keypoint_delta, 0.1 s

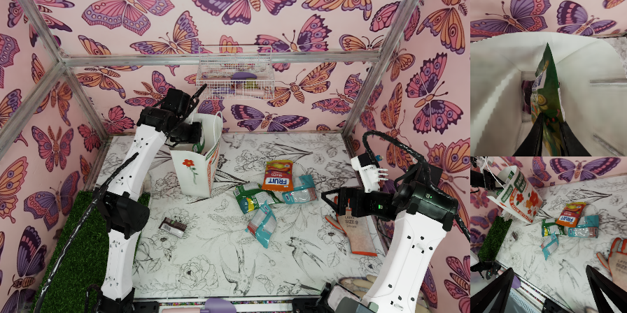R 267 584 340, -53 62 58, 85 42 32, 94. L -138 652 611, 28 83 49, 96 -22 -19, 19. Camera 898, 0 78 63, 100 0 0

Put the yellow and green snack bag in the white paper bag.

R500500500500500500500500500 L503518504499508484511507483
